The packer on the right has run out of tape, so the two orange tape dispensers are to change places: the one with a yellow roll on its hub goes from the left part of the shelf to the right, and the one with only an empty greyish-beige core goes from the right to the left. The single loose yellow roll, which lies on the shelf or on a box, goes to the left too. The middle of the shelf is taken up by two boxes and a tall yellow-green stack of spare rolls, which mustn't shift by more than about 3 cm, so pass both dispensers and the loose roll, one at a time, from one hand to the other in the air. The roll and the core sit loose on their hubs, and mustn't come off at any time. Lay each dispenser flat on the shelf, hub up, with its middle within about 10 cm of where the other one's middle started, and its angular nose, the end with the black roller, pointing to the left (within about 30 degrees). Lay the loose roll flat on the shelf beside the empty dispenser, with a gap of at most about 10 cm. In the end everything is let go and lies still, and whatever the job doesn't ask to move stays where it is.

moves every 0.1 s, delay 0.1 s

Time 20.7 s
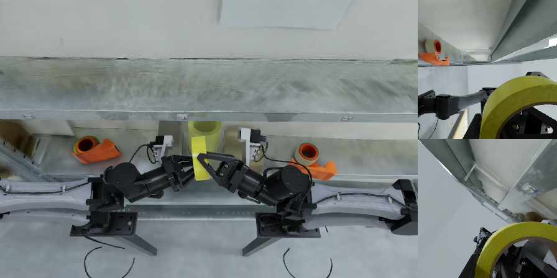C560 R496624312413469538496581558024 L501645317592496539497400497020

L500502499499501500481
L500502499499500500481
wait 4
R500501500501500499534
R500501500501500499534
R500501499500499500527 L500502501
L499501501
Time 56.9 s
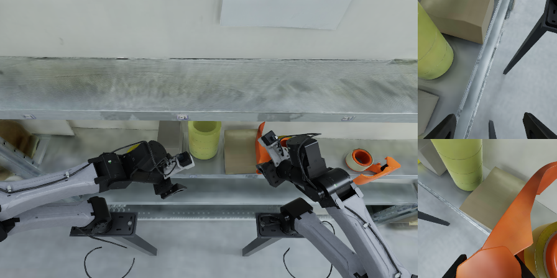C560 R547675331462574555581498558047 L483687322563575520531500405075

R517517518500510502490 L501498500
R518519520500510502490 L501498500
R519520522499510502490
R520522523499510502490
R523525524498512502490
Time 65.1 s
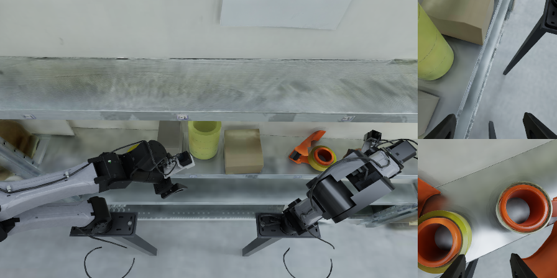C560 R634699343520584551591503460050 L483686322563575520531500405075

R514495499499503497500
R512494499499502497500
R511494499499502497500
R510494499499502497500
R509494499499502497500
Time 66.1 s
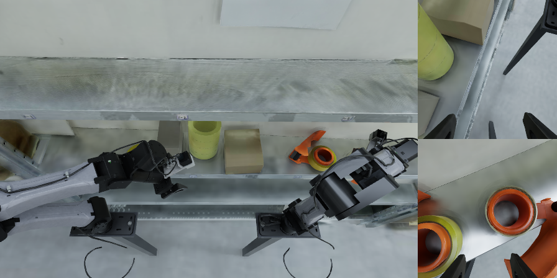C560 R638698343523584549590500457050 L483686322563575520531500405075

hold
hold
R506506512500499502500
R513510524499499502500
R518516534498497502500
R518517539499497501500
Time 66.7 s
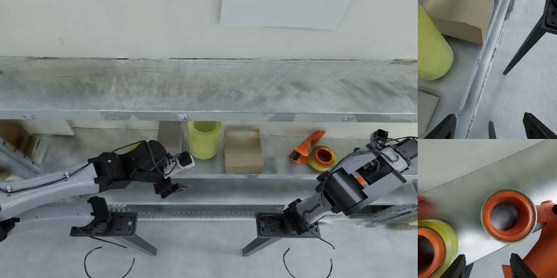C560 R641701345521585547591501458050 L483686322563575520531500405075

R512511530
R506513519497499501500
R501516511495500502500
R499520509493500503500
R497523506492500504500
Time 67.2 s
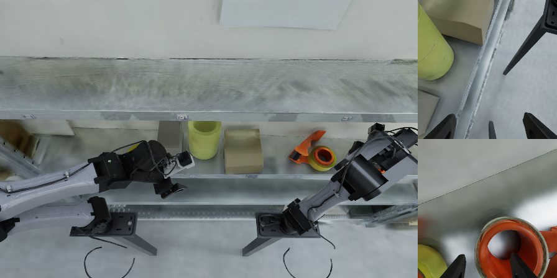C560 R646707354518588544592501460050 L483686322563575520531500405075

R498517504494499502500
R500511504496499500500
R499505504
R497503504
R496503504
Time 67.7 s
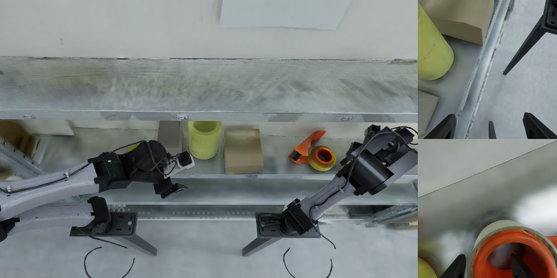C560 R647712354517590539592500460050 L483686322563575520531500405075

R496503503
R496503503
R495503504
R496502503
R497501502
R499500501500500501460
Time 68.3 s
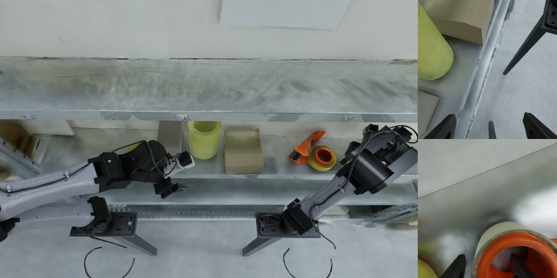C560 R647713355516591539592500461050 L483686322563575520531500405075

R499500500500500501460
R499500500500500501470
R498501499500500501483
R498501499500500501483
R498501499500500501483
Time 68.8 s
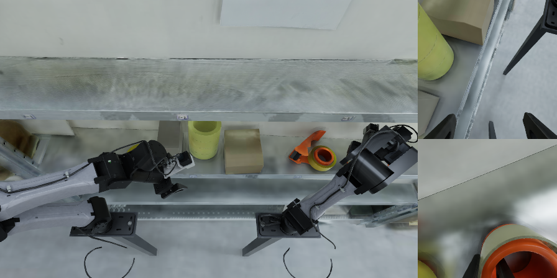C560 R647713355517591539592500461018 L483686322563575520531500405075

R498496498
R498491497
R497487495
R496483493
R497483495
R497483496
R499483498
R500483499
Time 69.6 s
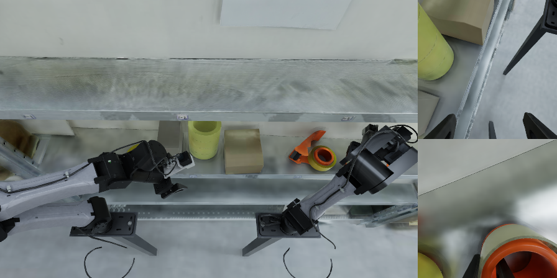C560 R645713354514592537592502461018 L483686322563575520531500405075

R501483499
R501483499
R502484501502500498490
R503489501
R502494501
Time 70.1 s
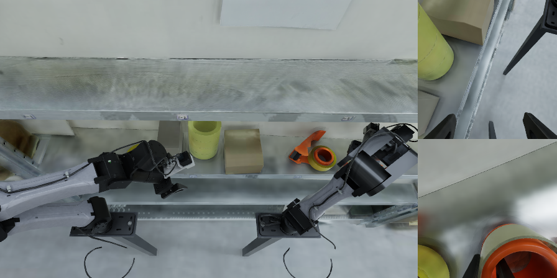C560 R645709354515591538592501461018 L483686322563575520531500405075

R501499500
hold
hold
hold
R490500492500495501490
R479500484499491503490
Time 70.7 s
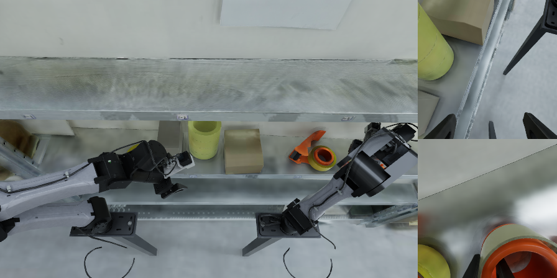C560 R645708354515591538592501462018 L483686322563575520531500405075

R468494476498485503490
R459492471497481503490
R466498478497484503490
R463499479497482504490
R460500477497479504490
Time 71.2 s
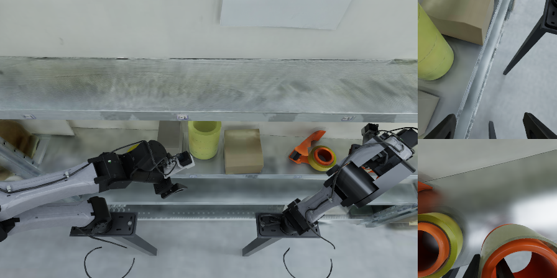C560 R638701348511591541597499476018 L483686322563575520531500405075

R461501477497481505490
R457498476497479504490
R454498477497478505490
R457502479497480505490
R454502478497479506490
